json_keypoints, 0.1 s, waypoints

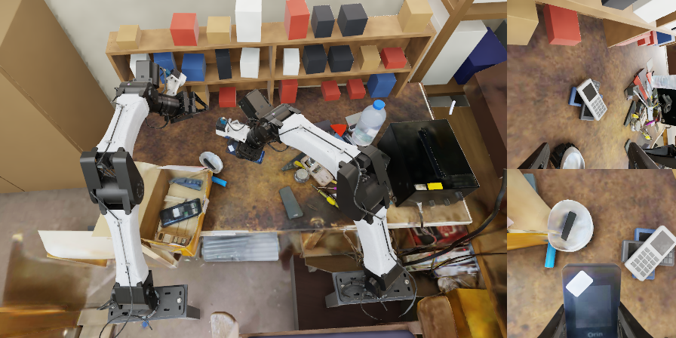R 403 27 129, 21 43 -88, 93 -37 4, 45. L 534 159 164, 30 -66 -69, -21 -75 63, 74. Camera -86 19 914, 47 -3 -88, -7 -100 -1
{"right": {"points": [378.1, -25.2, 234.1, 373.0, 39.0, 127.8, 433.3, 14.9, 130.2]}, "left": {"points": [498.3, 237.6, 246.7, 524.1, 123.3, 193.1, 543.5, 194.1, 134.1]}}

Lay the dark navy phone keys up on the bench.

{"right": {"points": [388.8, -17.3, 190.8, 366.6, 27.7, 78.4, 421.0, 22.8, 78.9]}, "left": {"points": [500.2, 238.3, 235.2, 525.0, 124.7, 180.0, 541.5, 195.3, 121.1]}}
